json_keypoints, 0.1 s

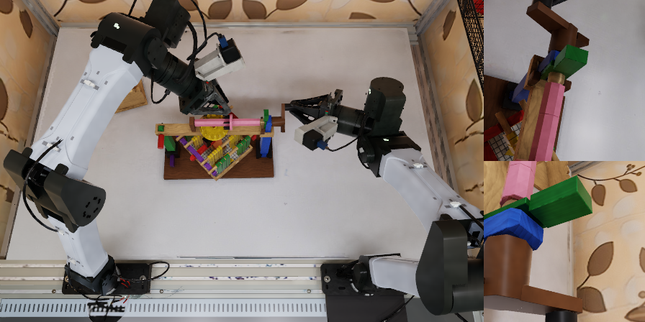R 356 -134 209, 41 88 -25, 50 1 86, 14. L 330 20 264, -13 -70 -70, -92 -19 36, 27. Camera 7 -18 856, 33 0 -94, 0 -100 0
{"right": {"points": [307.0, -239.7, 238.6, 347.7, -134.6, 194.0, 364.9, -134.3, 223.6]}, "left": {"points": [346.1, 103.6, 348.3, 309.0, 15.4, 272.3, 352.0, 24.1, 255.6]}}

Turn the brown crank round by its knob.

{"right": {"points": [308.5, -239.4, 241.6, 353.5, -134.5, 203.3, 363.4, -134.3, 220.7]}, "left": {"points": [346.3, 103.7, 348.2, 308.8, 15.3, 272.4, 352.1, 24.1, 255.5]}}
